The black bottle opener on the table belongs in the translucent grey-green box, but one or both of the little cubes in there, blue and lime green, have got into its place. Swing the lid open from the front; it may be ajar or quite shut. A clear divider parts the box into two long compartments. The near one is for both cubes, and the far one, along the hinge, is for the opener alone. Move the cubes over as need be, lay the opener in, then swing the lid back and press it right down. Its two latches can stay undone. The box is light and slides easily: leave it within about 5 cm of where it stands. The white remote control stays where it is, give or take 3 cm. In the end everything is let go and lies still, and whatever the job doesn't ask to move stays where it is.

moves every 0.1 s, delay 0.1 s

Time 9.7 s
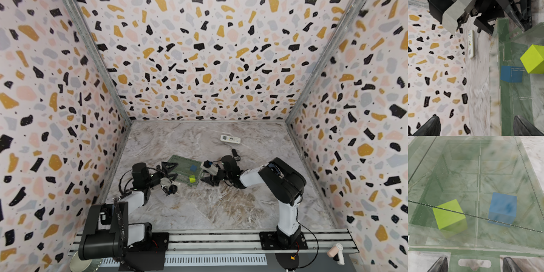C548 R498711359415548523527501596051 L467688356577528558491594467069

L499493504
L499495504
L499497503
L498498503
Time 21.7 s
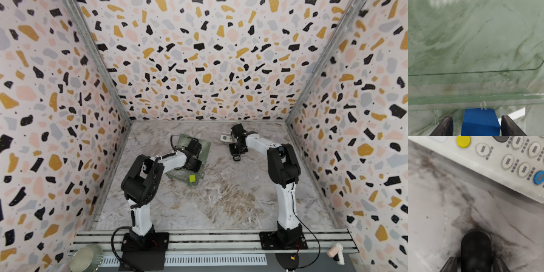C548 R549717401493595531598500520031 L487713373515594532592499461037

R500500499499500499473 L499500499499500500471
R500500499499500500473 L500485500499499500472
R500499499500500500473 L500470502500499501472
L500464502
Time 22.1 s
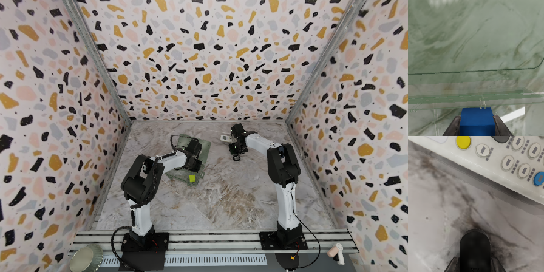C548 R549717401493595531598500520028 L487713372515594532592499461029

L502452505
L501446503
L500448502
L488461491
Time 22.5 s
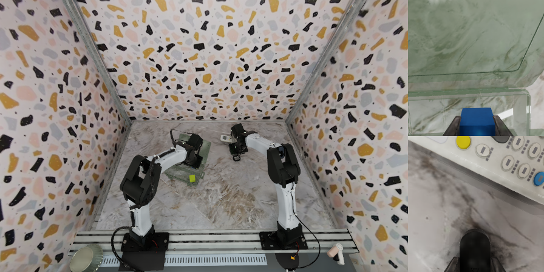C548 R549717401493595531598500520028 L488703374514594530592499461029

L474476478
L468487473
L463493471
L462494475
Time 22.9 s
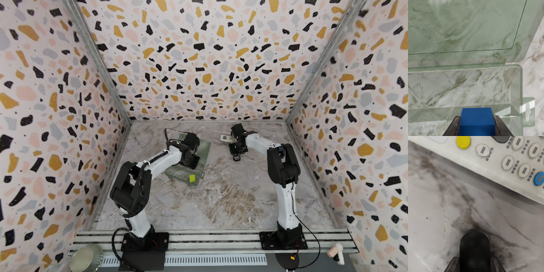C548 R549717401493595531598500520028 L483698368514594530592499461029

L468495479
L478503488503500498490
L486514496504501498490
L492526502503501498490
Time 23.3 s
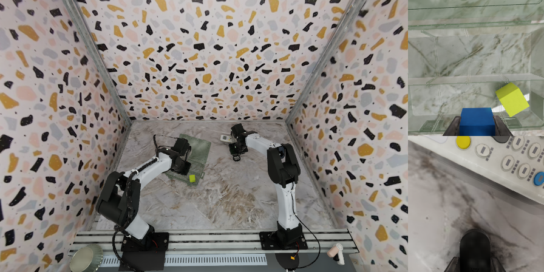C548 R549717401493595531598500520028 L473700360513595529592499461029

L497530508504500498490
L501525513505500498490
L500525511503499498490
L501510512504499498490
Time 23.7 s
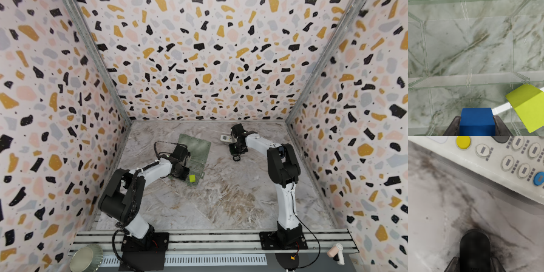C548 R549717401493595531598500520028 L472709358513595528592499460029

L501501512505499498490
R501485496 L499497509504499498514
R502470494 L498498506503499499514
R502459493 L498498504502499499513
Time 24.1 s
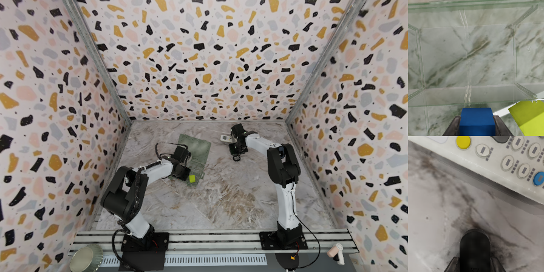C548 R549716400493595530598500520028 L473712360514594530592499460035

R496447493502498500490 L497498503
R488436497506495500490 L497498503
R487437500507495501490 L498498502
R477443495508490500490 L500483502
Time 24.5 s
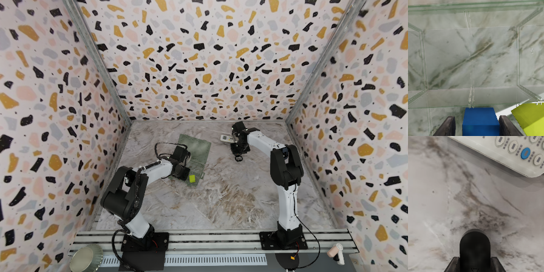C548 R550711396495597525598499521028 L472713361514594531592499461041

R470452490508487499490 L500467501
R468458488508485498490 L501456501
R465458486509484498490 L497455512503503498500
R465457486510483498490 L492463519503506497500
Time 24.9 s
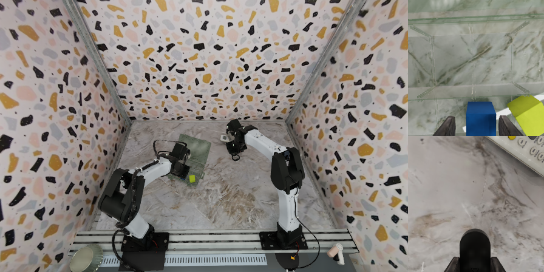C548 R541701390494596526594497534028 L472706362515593532592499461041

R465456487510484498490 L487475521501508497500
R465458485510483498490 L487483526502511496500
R465461484510484499490 L489489532503515494500
R466463482510484499490 L489494536504517493500
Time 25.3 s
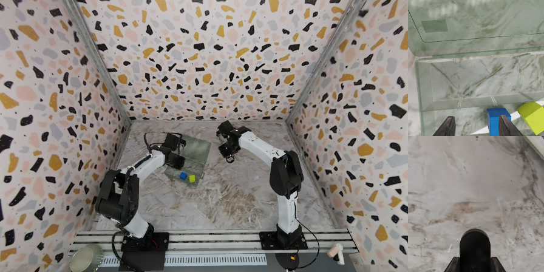C548 R531695383492596528586492550028 L467698371521591536590497456041

R476466490510488500490 L495495527503515494500
R473471491509488500490 L497491528506516494500
R468475491509488500490 L498488531508518492500
R463477490509487499490 L495488535509518491500
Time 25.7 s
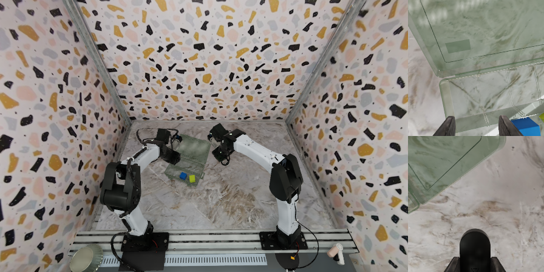C548 R522692376491595530578488562028 L462699379529589534584493446041

R455480492509486500490 L490489534509518491489
R452485496509486500490 L492489528509519491489
R452494500508487499490 L495488525509520490493
R466499503506492499490 L500489516506516492500
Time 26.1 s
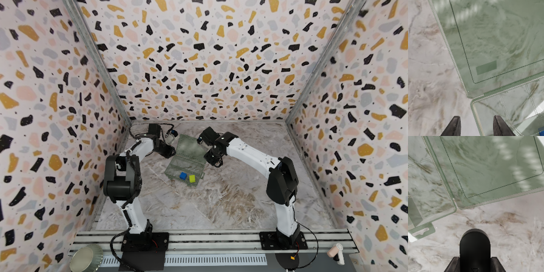C548 R509688371487594533567484572028 L456698390540584536575492435031

R465501504506491499490 L500491512505516491490
R462499506506490499490 L500492509505518491490
R456496508507489500490 L498492511506518490494
R455500508507487499490 L497493512506519489491
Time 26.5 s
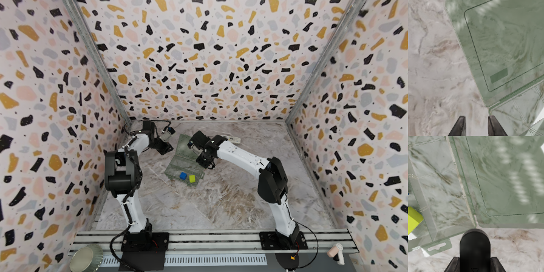C548 R499692370487593533559480578028 L453696396550579535565492425022

R461502508506487498490 L501493510506519489491
R467501511506488499490 L505492509505518489495
R477498511505492499490 L508493503504515491500
R481496510505493500490 L510493502503513491495
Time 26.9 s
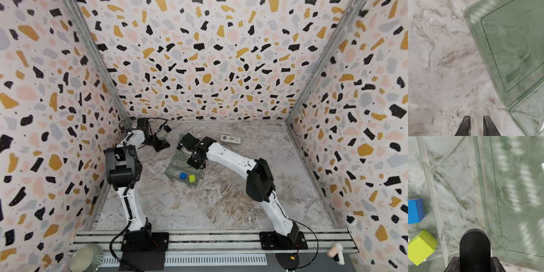C548 R488695371484593534548477585028 L450696401560573532553493416013

R481495510505493500490 L510493501502511491495
R481495509505493500490 L509494503501510492500
R482496509504494500490 L508495502501509492500
R484497507504494500490 L508495501500508492500
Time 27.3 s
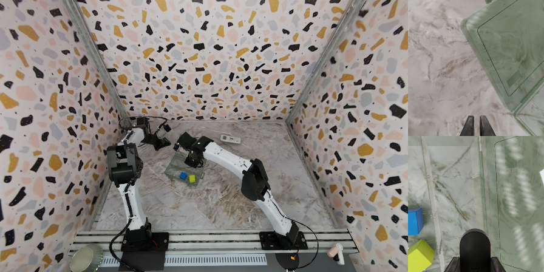C548 R485696374484592535543475587028 L451696403566569529545495411007

R485497507504495500490 L508495501500507492500
R486497506503495500490 L507494501500507493500
R485496507503495501490 L507494501500507493500
R488496505503496501490 L507494499499505493500
